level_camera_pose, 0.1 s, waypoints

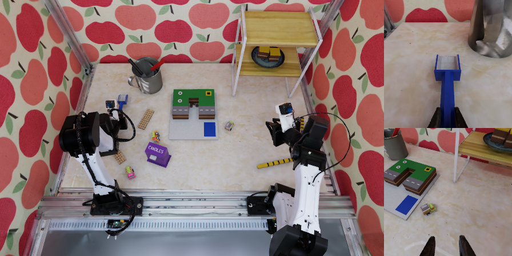R 285 753 437, -37 47 80, 91 0 41, 27. L -355 925 599, 1 36 93, 100 -1 -1, 16. Camera 968, -1 87 48, 100 1 0
R571688359463547580591500541027 L411731400501536593600499499016

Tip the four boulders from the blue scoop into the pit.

R571688359463547580591501541028 L411731400501535594600499499000
